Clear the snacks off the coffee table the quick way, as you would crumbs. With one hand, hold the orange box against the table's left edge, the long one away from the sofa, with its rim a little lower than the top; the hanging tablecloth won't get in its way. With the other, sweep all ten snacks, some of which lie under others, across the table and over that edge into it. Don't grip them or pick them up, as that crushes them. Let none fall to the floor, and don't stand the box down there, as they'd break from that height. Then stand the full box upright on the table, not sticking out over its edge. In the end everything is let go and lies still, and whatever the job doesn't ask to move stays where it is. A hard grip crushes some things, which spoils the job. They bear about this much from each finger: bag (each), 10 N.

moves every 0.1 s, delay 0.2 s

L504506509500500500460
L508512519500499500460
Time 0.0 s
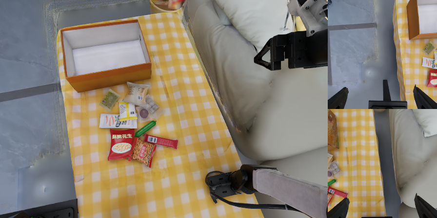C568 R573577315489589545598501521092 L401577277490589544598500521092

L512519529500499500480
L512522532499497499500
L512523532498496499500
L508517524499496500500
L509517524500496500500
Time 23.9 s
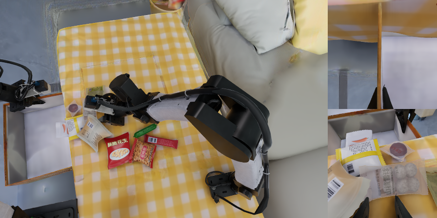C568 R454650297418557492490499600034 L397665315540591515530502405003

R478510490500492498500
R476510486500491499500
R472510484499490498500
R477510486500491499500
R476510483500491499500
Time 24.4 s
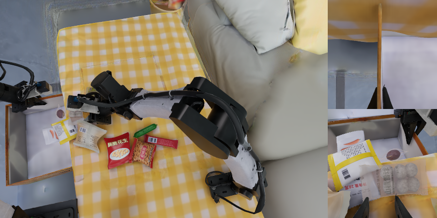C568 R442650296420558487484500599034 L397667315540591513530501405003

R472510483499492499500
R478510485499493499500
R479510483499495499500
R478510485499496499500
R484496487499497499500
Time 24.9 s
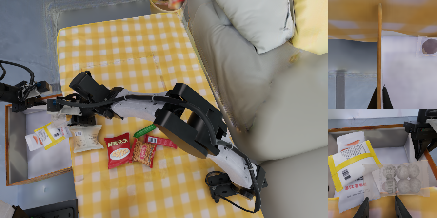C568 R430650293421558481476500597034 L397667315540591513530501405003

R494480491499498498500
R500466497
R501452502
R502438502502500505500
R502425504503499507500
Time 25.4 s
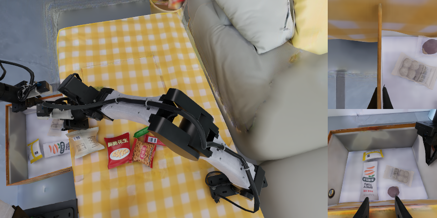C568 R426650288426563477473504596034 L397667315540591513530501405003

R499428505504499509500
R510437502504502510500
R525450496503505508500
R539462491501507504500
R530472494501506502500
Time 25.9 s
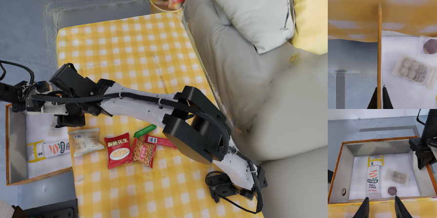C568 R429636287424561478474502596034 L397667315540591513530501405003

R531480494500507502500
R536487492501508502500
R545490489500509501500
R534486493500507502500
R533485492500507503500
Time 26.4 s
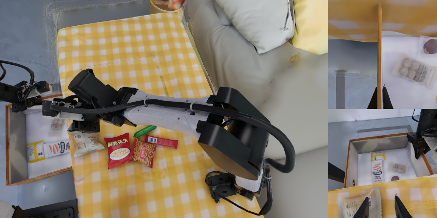C568 R442632284422561485482501598034 L397667315540591513530501405003

R537488490501508503500
R544491487500508502500
R534489490500507502500
R533489489500507502500
R537492487501507502500
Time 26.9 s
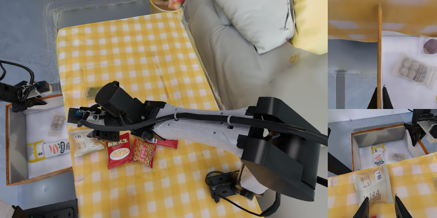C568 R457631280421561493492501600034 L397667315540591513530501405003

R543493484501508502500
R533492489501507502500
R533493490500507502500
R537496489500508502500
R544497485500508502500
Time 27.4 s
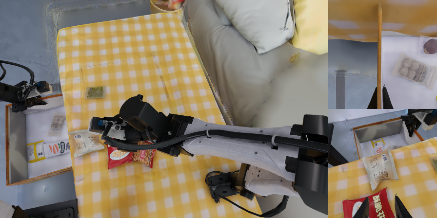C568 R470630275421561500500500600034 L397667315540591513530501405003

R533495489501507503500
R533496490501507503500
R538499489500508502500
R544500486500509501500
R534499490500507501500
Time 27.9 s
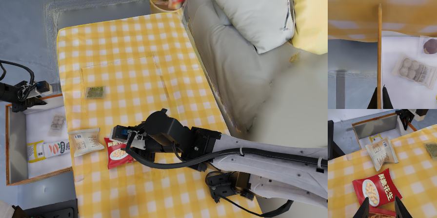C568 R484630270420560507509500600034 L397667315540591513530501405003

R534501491500508501500
R539505489500508500500
R544506487500509501500
R534503492500508502500
R529504495500508501500
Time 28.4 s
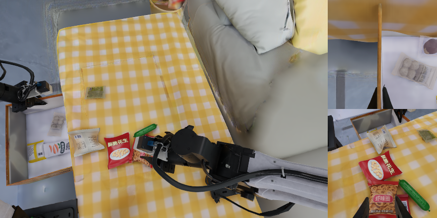C568 R499629265421560514517499599034 L397667315540591513530501405003

R526506495500507500500
R525506494500506501500
R521506496500506501500
R518507497500505501500
R515506498500504501500
